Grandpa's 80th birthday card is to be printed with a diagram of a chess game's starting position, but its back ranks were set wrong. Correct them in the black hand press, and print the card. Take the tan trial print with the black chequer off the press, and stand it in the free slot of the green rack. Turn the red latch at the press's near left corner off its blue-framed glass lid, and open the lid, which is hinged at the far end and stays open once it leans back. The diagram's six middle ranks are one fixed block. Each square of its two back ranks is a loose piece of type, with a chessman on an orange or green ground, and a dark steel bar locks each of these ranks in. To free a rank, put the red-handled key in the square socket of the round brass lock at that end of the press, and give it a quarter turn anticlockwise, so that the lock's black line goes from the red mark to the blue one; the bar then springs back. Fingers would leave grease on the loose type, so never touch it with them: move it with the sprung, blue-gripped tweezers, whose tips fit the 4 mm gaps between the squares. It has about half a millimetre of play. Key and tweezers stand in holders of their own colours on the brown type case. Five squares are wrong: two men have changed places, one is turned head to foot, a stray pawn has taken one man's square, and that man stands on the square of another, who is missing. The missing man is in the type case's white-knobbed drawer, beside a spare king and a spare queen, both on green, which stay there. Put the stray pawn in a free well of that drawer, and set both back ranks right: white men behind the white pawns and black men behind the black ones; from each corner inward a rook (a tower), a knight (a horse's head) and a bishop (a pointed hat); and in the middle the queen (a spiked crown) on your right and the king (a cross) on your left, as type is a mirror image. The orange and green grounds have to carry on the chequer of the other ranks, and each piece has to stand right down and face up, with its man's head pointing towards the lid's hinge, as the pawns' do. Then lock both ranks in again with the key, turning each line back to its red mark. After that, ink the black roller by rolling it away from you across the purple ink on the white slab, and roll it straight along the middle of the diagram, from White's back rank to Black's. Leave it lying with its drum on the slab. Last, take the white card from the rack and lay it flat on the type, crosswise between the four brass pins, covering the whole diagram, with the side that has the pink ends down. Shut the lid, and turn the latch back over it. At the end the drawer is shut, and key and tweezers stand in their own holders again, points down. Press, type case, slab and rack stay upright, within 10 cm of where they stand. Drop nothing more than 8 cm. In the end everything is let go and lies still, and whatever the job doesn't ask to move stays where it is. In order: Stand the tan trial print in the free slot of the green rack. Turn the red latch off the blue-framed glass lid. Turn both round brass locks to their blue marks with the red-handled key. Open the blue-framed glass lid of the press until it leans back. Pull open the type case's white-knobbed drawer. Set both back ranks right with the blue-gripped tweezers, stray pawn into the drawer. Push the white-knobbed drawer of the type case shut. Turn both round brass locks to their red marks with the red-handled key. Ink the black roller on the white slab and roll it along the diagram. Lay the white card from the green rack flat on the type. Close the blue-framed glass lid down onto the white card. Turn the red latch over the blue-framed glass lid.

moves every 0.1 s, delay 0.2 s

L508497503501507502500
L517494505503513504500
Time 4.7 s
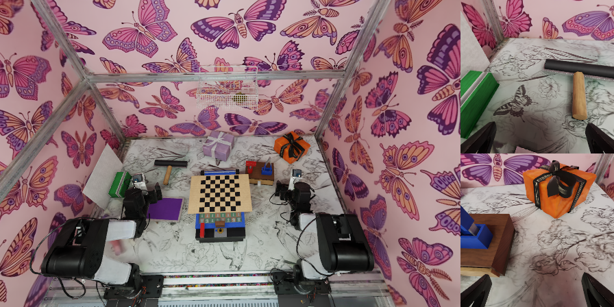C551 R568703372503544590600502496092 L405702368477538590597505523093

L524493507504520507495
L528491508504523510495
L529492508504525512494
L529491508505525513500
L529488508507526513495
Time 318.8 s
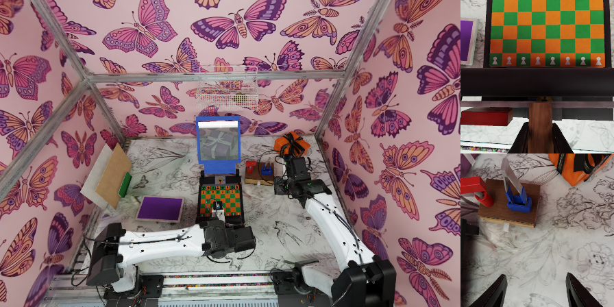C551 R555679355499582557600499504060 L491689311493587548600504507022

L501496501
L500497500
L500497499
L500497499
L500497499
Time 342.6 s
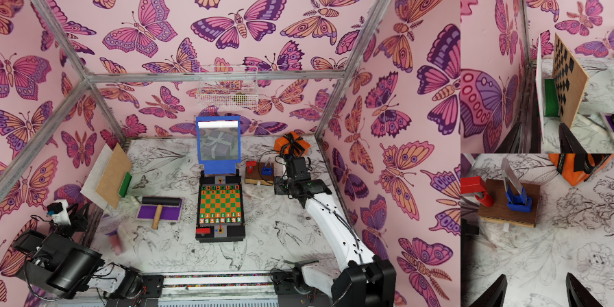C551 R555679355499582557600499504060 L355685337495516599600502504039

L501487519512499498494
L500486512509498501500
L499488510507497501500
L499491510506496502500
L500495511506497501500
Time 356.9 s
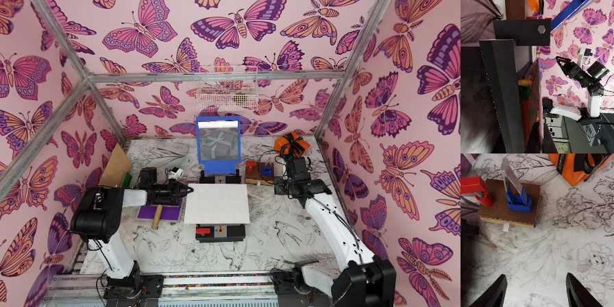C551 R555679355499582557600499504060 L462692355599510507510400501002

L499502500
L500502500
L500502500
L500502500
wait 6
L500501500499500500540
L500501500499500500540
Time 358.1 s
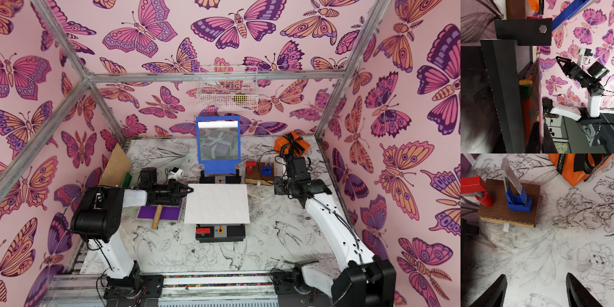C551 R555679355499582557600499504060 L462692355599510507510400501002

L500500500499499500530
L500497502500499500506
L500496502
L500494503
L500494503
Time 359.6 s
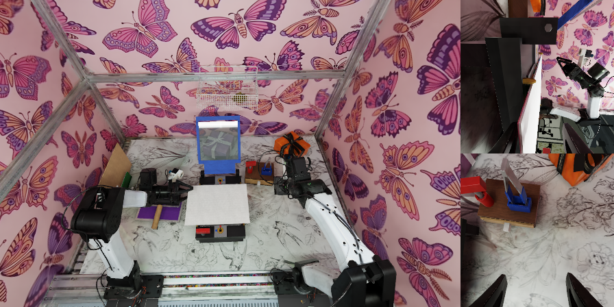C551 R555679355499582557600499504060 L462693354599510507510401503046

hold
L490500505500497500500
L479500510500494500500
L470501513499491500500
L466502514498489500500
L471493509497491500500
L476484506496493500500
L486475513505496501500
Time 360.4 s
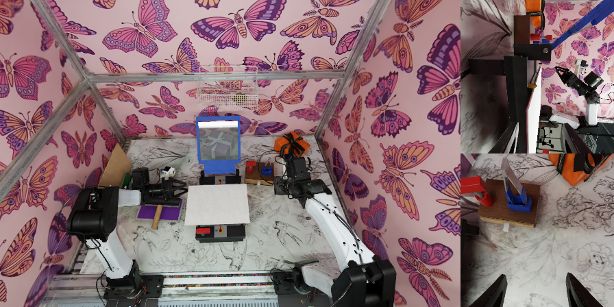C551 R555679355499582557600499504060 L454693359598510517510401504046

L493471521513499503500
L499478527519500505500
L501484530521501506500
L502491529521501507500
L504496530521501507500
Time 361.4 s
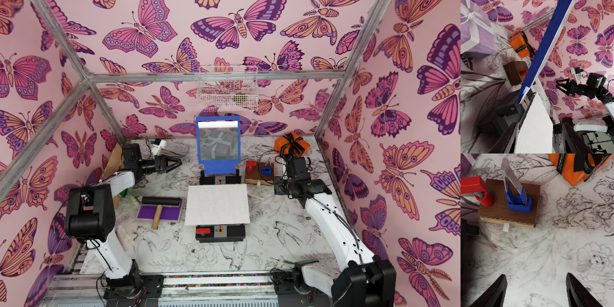C551 R555679355499582557600499504060 L449672380596511526521412458046

L507499527521501507500
L507499527521501507500
L508499527521501507500
L508500527521501507505
L508500526521501507505
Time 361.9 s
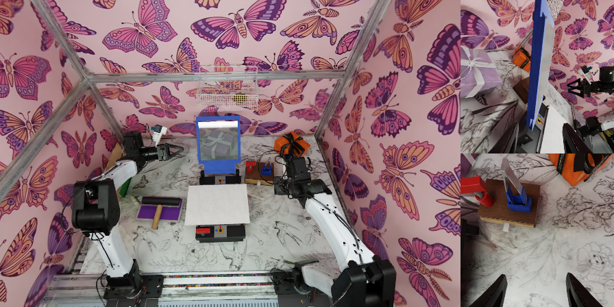C551 R555679355499582557600499504060 L451664391595511528528432432046

L508500526521500507500
L508500525521500507500
L508500525521500507500
L509500525521500508500
L513502524520500507500
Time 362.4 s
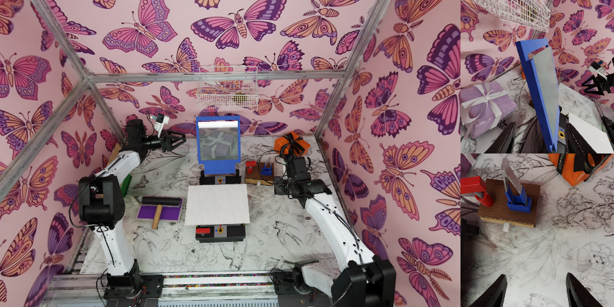C551 R555679355499582557600499504060 L454656400595509530531460414050

L517503522519499507500
L523510517512499505500
L524514513506499503500
L522517511502499502500
L515517511
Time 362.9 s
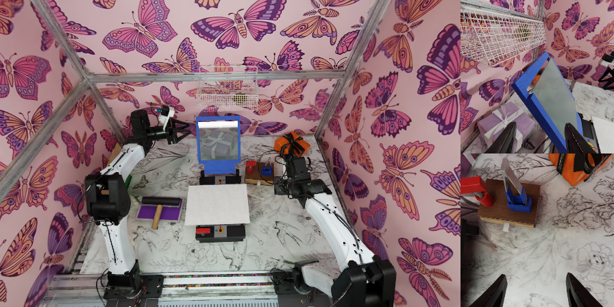C551 R555679355499582557600499504060 L459650406594508532533485407050

L511516510500498501494
L510516509499499501494
L511516508
L512516507
L511517506
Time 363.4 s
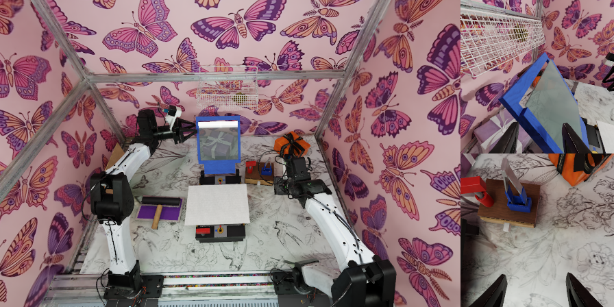C551 R555679355499582557600499504060 L465650407594508532533489406045

L514517506
L514517505497501500500
L514517504497501500500
L514517504497502500500
L514517503497502500500
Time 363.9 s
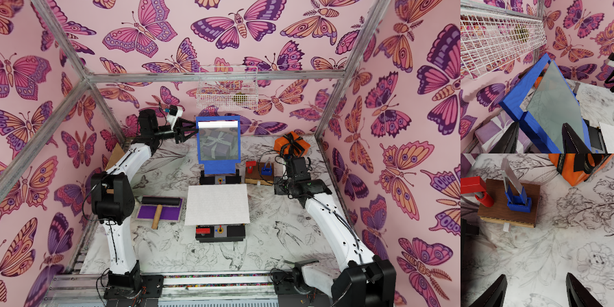C551 R555679355499582557600499504060 L466650408594509534534489407045

L514517503497502500500
L514517503497502500500
L513517503497502500500
L513517502497502500500
L513517502497502500500
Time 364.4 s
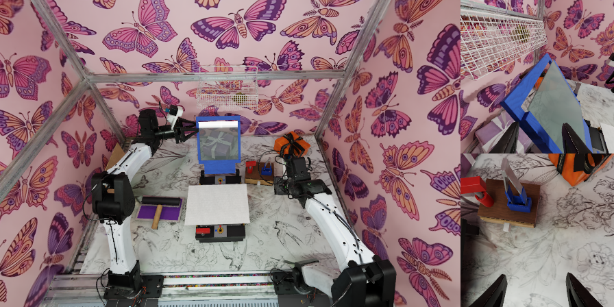C551 R555679355499582557600499504060 L466650408594508534535489407045

L513516501497502500500
L513517501497502500500
L507517500496502500500
L501517499496503500500
L497517499496503501500
L494517499496503501500
L492517499496503500500
L492517499496503500500
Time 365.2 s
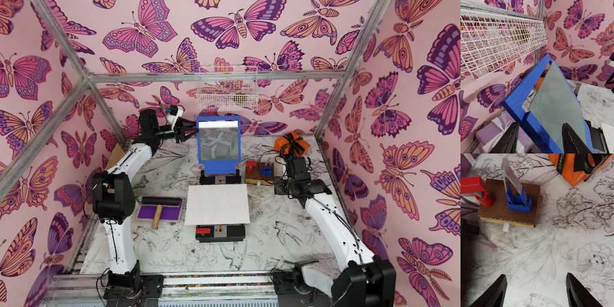C551 R555679355499582557600499504060 L466650408594508534534490407045

L491516499496503500500
L489516500496502500500
L486516501496501500500
L484516502496500500500
L486516502496500501500
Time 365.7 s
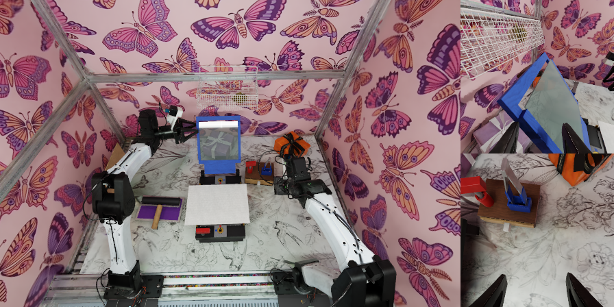C551 R555679355499582557600499504060 L466650407595508532532490406045

L489516502496500501500
L492516501496501501500
L493514501497501500500
L493513502497501500500
L493513502497501500500
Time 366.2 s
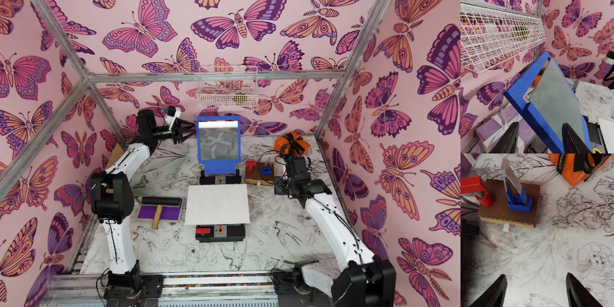C551 R555679355499582557600499504060 L464651408594509532533489406045

L493512502
L495509502
L498504500
hold
hold
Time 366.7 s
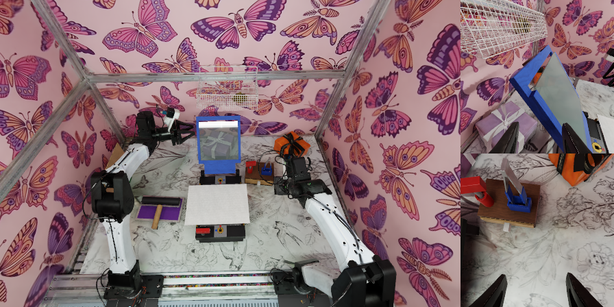C551 R555679355499582557600499504060 L462654408595510531532487406045

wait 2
L504503501501499500500
L508505503
L513506504
L515506505
L518505504
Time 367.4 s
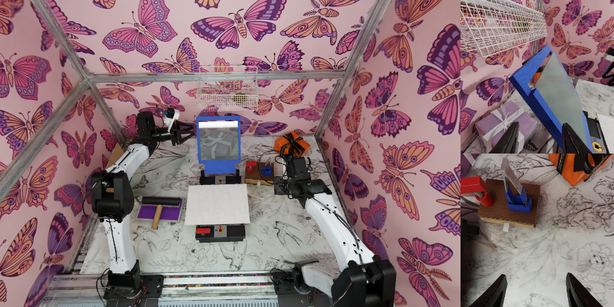C551 R555679355499582557600499504060 L462655408595509531532487406045

L514503504
L511502504
L509502504500497500500
L510502504
L512502503
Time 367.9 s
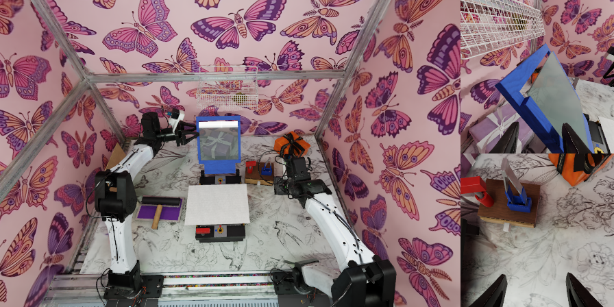C551 R555679355499582557600499504060 L466656408595509530531488406045

L513503502499498500500
L510503503
L506503503
L504503504
L503503504
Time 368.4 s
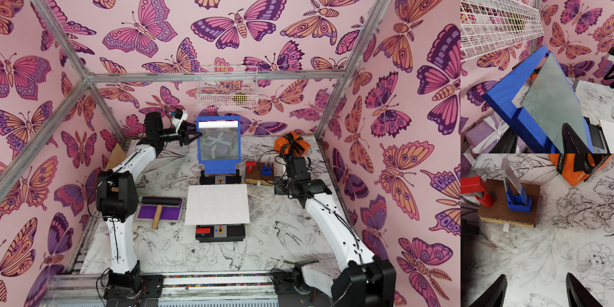C551 R555679355499582557600499504060 L470655408595510530531488406045

L503503504
L503503504
L503503503
L502503502
hold
hold
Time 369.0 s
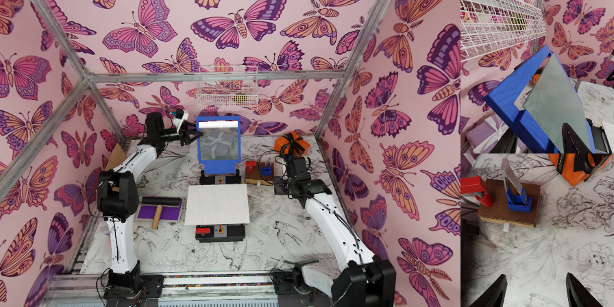C551 R555679355499582557600499504060 L470656409594510531532488406045

hold
L500492488505501501500
L500485476511501503500
L500477463516501504500
L500464456522502505500
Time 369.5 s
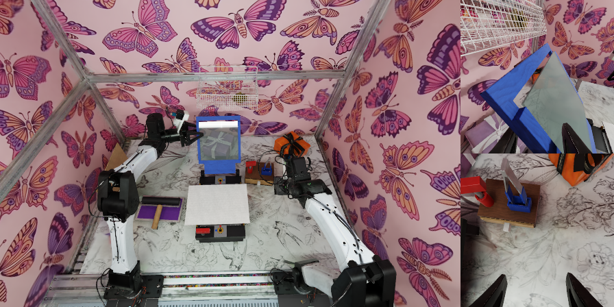C551 R555679355499582557600499504060 L471658408594510532533487406045

L499456460524502505500
L502453455528504505494
L503456450529505505494
L504460452527505504500
L505465450527506504500
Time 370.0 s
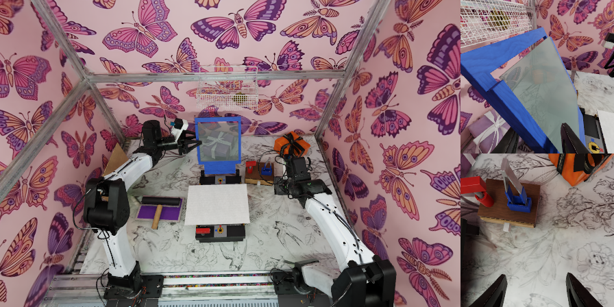C551 R555679355499582557600499504060 L470657398593513535535500406043

L506469449528507504500
L506472453526506504500
L506477451526507504495
L506481449527506505495
L506483454525506504500
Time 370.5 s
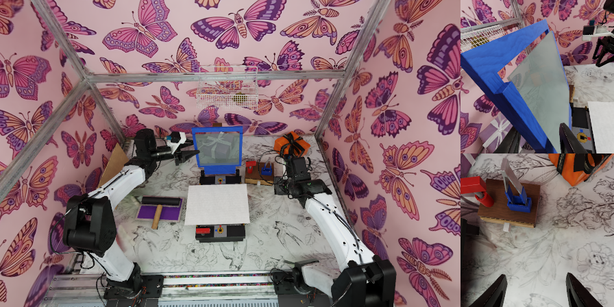C551 R555679355499582557600499504060 L470652381593511536532525409038

L506488453525506505500
L505493454526505505500
L502496460523504504500
L501499461523503505500
L500502463525503505500
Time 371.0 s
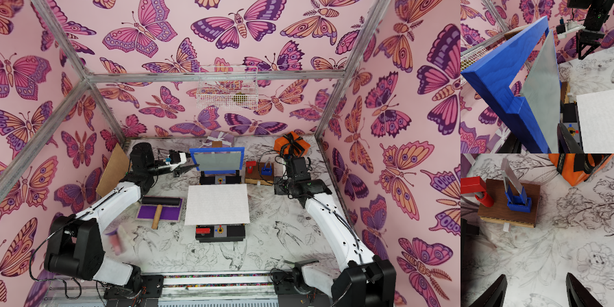C551 R555679355499582557600499504060 L472653364594510533525548416035

L499503468522502504500
L499505469524502505495
L500507469525501505495
L500506473522501505500
L499508474524501505500
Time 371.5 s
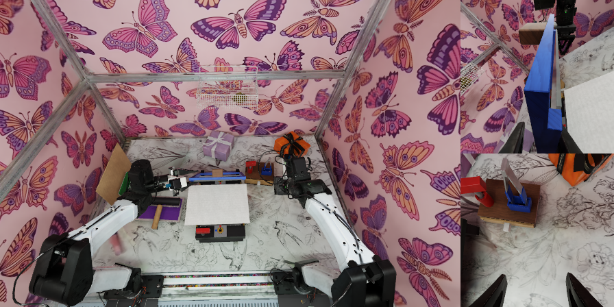C551 R555679355499582557600499504060 L472660351594510532518565427032

L499509475527501505500
L499506479525501504500
L499507481527502505500
L499507483530502505500
L499512482532503506500
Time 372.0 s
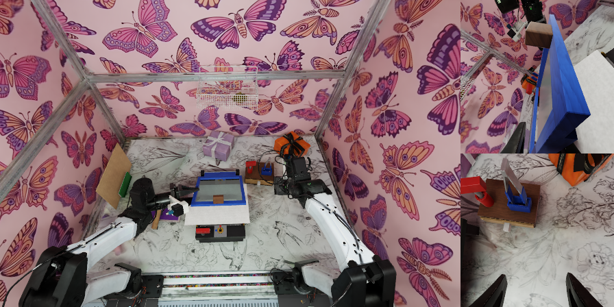C551 R555679355499582557600499504060 L473671340594512531510579440030

L500514482533503506500
L501511486534503506500
L501512489534504506500
L500509492530504505500
L500506494526504504500
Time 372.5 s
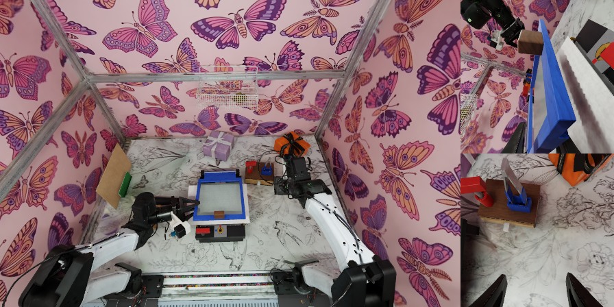C551 R555679355499582557600499504060 L472683332594513531499593463030

L498502495519504502500
L497501497514503500500
L494498497509503499500
L491497496506504499500
L488498497502503499500
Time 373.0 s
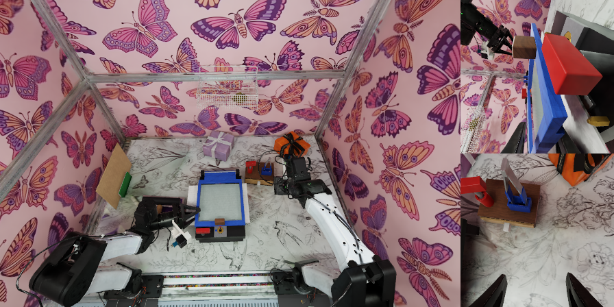C551 R555679355499582557600499504060 L472690330594514531492598481030

L487499496501503499500
L488499495500503499500
L488500493499504500500
L491500493498503500500
L488495495500502500500
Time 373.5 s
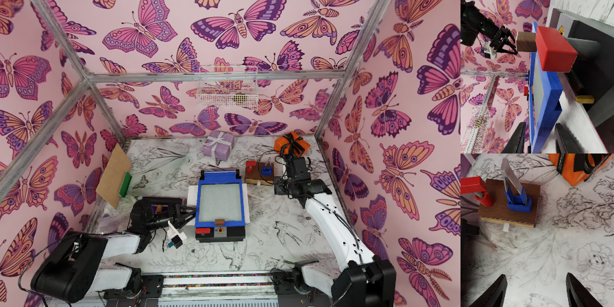C551 R555679355499582557600499504060 L468690330594512531492598484030

L485490497502502500500
L487490497
L494492496501503499500
L500495495500504499500
L500495496500503499500
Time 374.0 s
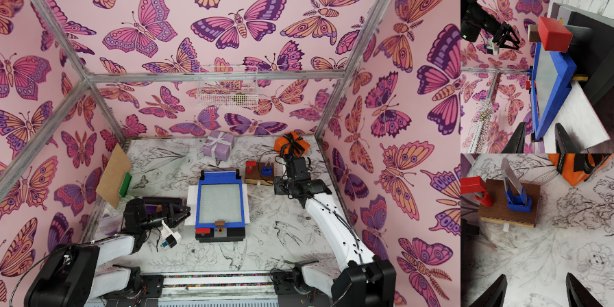C551 R555679355499582557600499504060 L462689331594512533492599486030

L500495497
L500495497
L500495499
L500495500
L500497500
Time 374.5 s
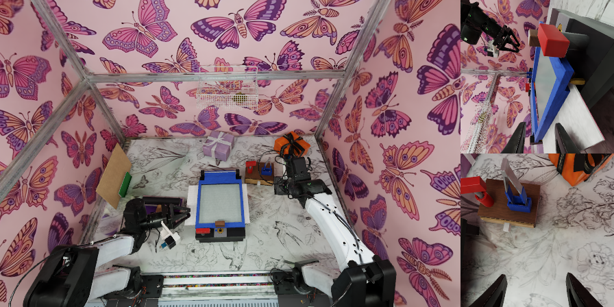C551 R555679355499582557600499504060 L463689329594512531492599485030

L499498500
hold
hold
hold
hold
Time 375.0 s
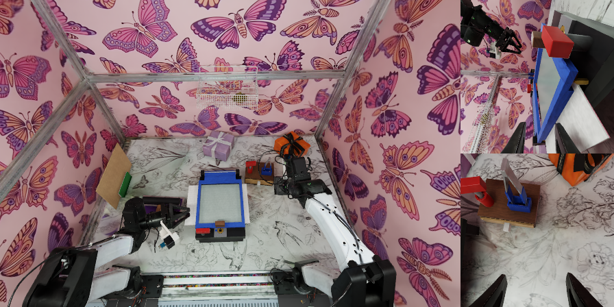C551 R555679355499582557600499504060 L462688329595511530493599486030

L496493504494497503500
L492487508489494505500
L495487522488487510500
L500499532486482515500
L506515532481480517500
L508520529480481518500
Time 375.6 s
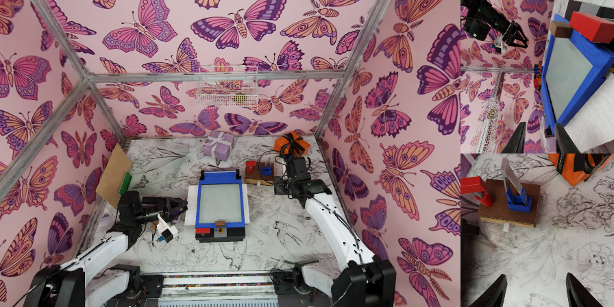C551 R555679355499582557600499504060 L461679334592515535490598485030

L506520523478481518500
L505518519477481517500
L505517512477482516500
L504519507476483516500
L503520502476484516500
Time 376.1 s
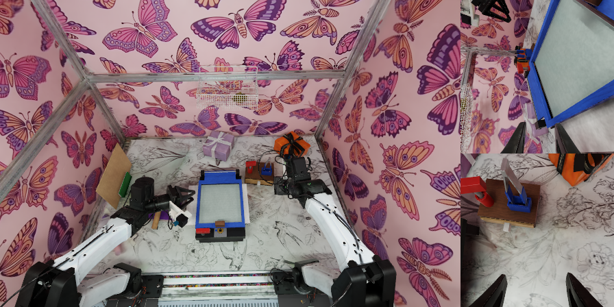C551 R555679355499582557600499504060 L466679343581539544476590464030

L503519498475484515500
L502517493476484515500
L502516489476484515500
L501516486476484515500
L500516484477484515500
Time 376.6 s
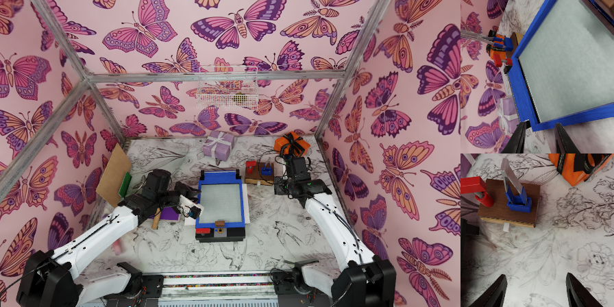C551 R555679355499582557600499504060 L471681343567561541470574440030

L498515482477484516500
L497514479478484516500
L496512477479483517500
L495511475479483517500
L493510474480482518500
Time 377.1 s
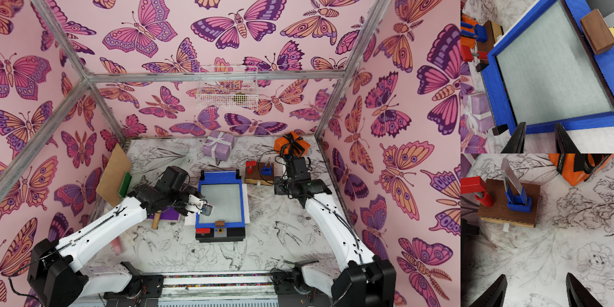C551 R555679355499582557600499504060 L474682337552580531470551420030

L491509473481482518500
L490508472482482519500
L489507471483481520500
L487505471484481521500
L485504469486481522500
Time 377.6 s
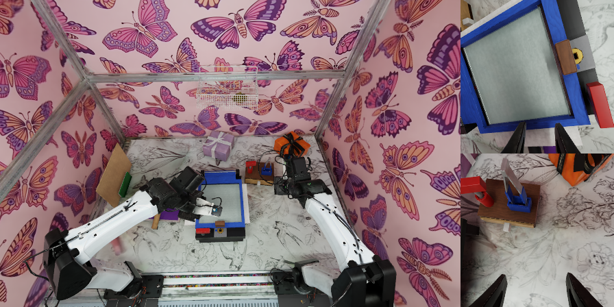C551 R555679355499582557600499504060 L476682328535591520476529408030

L485502470487480522500
L486501471489481521500
L487502480492485517500
L489506484494486514500
L492509487495488512500
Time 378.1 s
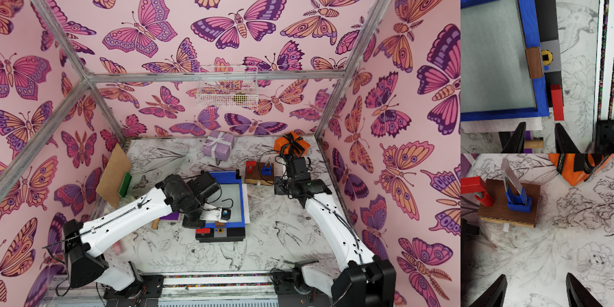C551 R555679355499582557600499504060 L476680317514599508490509401030

L496509490496490510500
L497511494498494508500
L496512497500496506500
L496513498500498505500
L496516498500499505500
